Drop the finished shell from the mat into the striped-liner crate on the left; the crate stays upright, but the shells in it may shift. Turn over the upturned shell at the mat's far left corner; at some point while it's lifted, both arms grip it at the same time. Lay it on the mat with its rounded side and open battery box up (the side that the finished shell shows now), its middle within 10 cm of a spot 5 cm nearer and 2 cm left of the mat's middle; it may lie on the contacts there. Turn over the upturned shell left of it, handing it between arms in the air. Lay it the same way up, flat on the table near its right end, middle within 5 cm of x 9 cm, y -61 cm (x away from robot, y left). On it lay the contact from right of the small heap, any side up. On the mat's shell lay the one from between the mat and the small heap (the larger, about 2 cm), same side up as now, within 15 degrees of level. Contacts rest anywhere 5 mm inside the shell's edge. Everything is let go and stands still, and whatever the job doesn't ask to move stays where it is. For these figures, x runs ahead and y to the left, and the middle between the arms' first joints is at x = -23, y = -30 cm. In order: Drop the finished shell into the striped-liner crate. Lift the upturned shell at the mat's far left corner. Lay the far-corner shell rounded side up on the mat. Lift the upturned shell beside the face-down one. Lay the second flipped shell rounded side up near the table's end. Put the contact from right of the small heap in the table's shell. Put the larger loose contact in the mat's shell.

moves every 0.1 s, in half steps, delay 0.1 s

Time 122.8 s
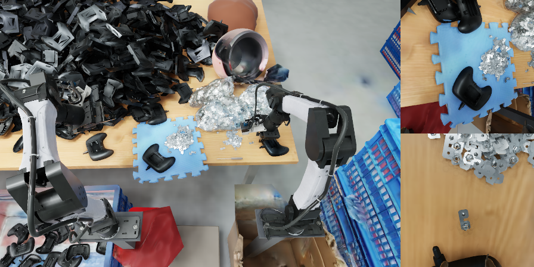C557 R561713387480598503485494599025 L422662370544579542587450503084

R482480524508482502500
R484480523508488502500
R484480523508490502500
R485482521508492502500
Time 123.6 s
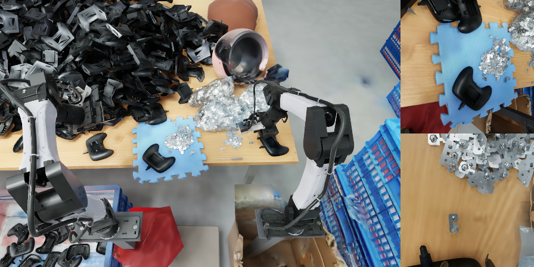C557 R559711389479598505474490596025 L422662370544579542587450503084

R496498500
hold
hold
R488510493496498500500
R481520489493496500500
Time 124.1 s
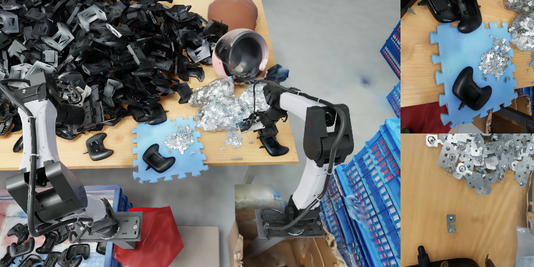C557 R559711390479598505474490596025 L422662370544579542587450503084

R477526484490496499500
R483522485492498498500
R492518488493500500500
R499518491493502500500
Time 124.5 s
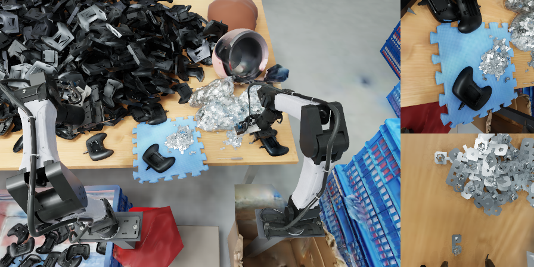C557 R555714388479598500470493595025 L422662370544579542587450503084

R502520492492504498500
R502518492493504497500
R503516493494504499500
R503516493494504499500
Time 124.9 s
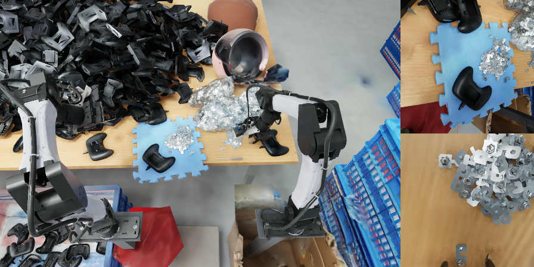C557 R555717387480598497470497595025 L422662370544579542587450503084

R503514493494504499500
R503510493
R502504496
R502502496
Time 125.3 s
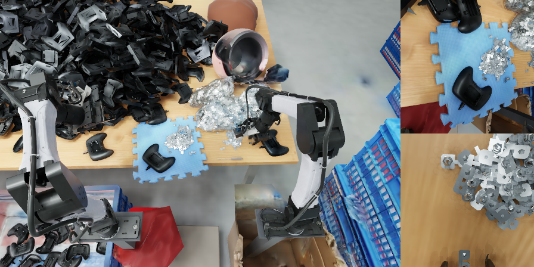C557 R555718386480598495470499595025 L422662370544579542587450503084

R503502498
R502502496
R502502496
R502502496
R502502496
R502502496
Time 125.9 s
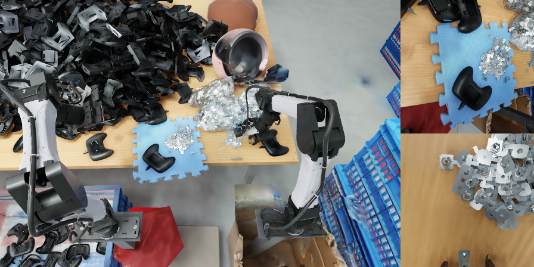C557 R555718386480598495471499596025 L422662370544579542587450503084

R502502496
R502502496
R502502496
R502502496
R504508495497500499500
R504514495494502499500
R504516495
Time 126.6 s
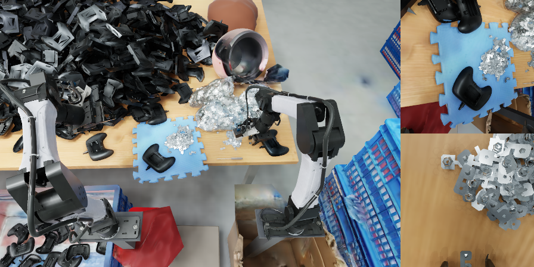C557 R555719386480598495471499596025 L422662370544579542587450503084

R504514495
R503510498497502499475
R502510496496502498475
R504510495496500498493
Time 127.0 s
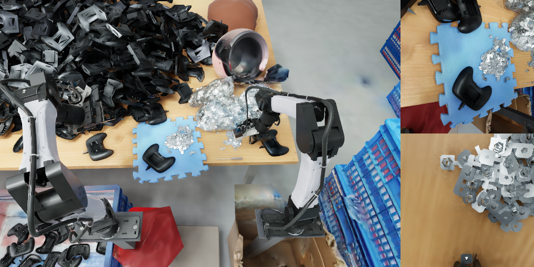C557 R555719386480598494472500596008 L422662370544579542587450503084

R504510495496500498493
R504510495496500498493
R503468508513500501493
R501424521527500504493
R529418512528506503493
R555416507527514501493
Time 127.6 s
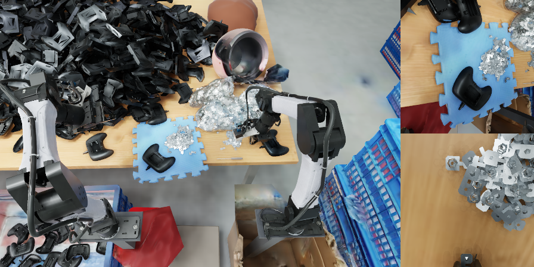C557 R555717385479598496472498596008 L422662370544579542587450503084

R561438499520514501493
R570460490512514500493
R573470484509512499493
R581470478508514497493
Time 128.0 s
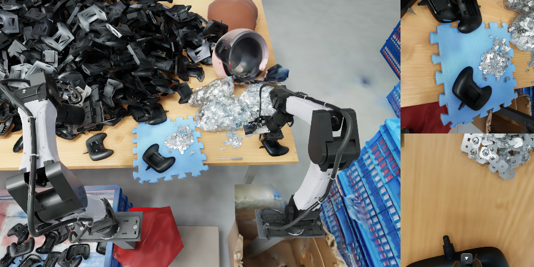C557 R565711384479598504482492598008 L422662370544579542587450503084

R558468486511508498493
R552472488511506498493
R551476486508506497493
R553478487508506497493
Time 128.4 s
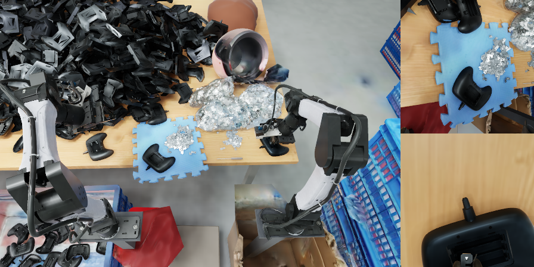C557 R575711380479598504490494599008 L422662370544579542587450503084

R547478488508504497493
R533476495509502496493
R519484497506498498493
R511490498503496498493
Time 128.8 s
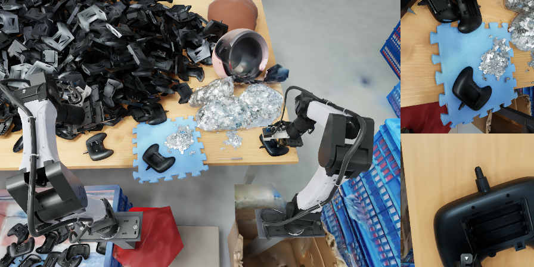C557 R581711377479598504495495600008 L422662370544579542587450503084

R508496497
R505500497499498498493
R505506497
R506508498497498499493
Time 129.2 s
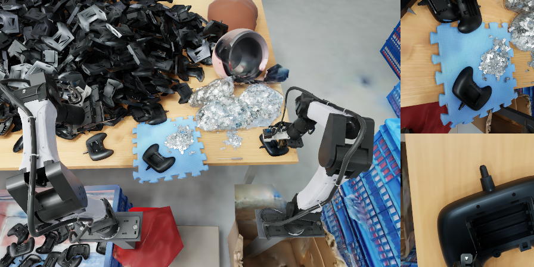C557 R582712376479598502495497600008 L422662370544579542587450503084

R506510498497498499493
R506504501
R507496503
R508492505
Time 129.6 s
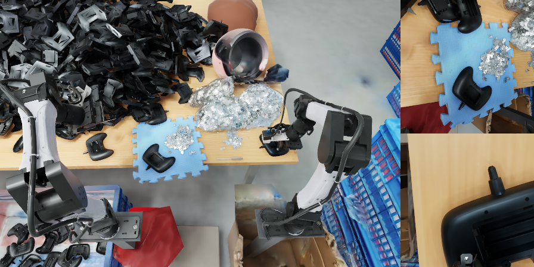C557 R581714375479598499495500600008 L422662370544579542587450503084

R508492505
R508492505
R508492505
R506492506
R503492505
R503492505
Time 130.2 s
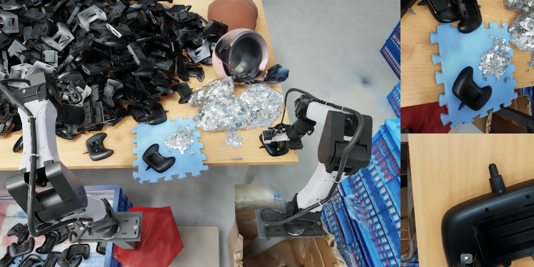C557 R582714375479598499494500600008 L422662370544579542587450503084

R503492505
R503492505
R503492505
R502492506
R500494504
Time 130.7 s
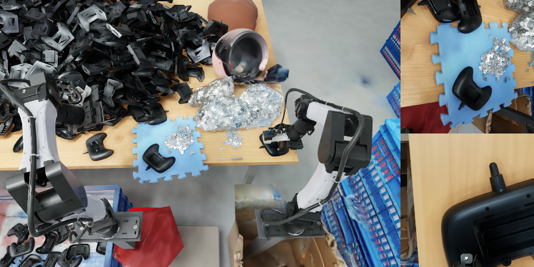C557 R582714376479598499494500600008 L422662370544579542587450503084

R500494504
R500496504
hold
hold
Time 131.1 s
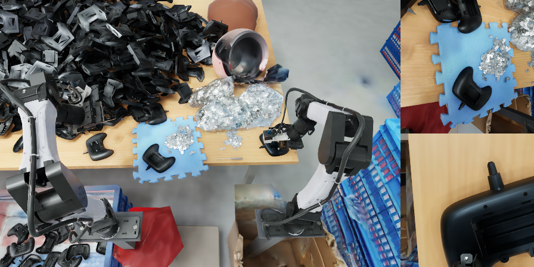C557 R582714376479598500494499600008 L422662370544579542587450503084

hold
R496500505500498500494
R493502507
R490506507497496499494
R489510505
R488510503496496500494
R487514499496496500494
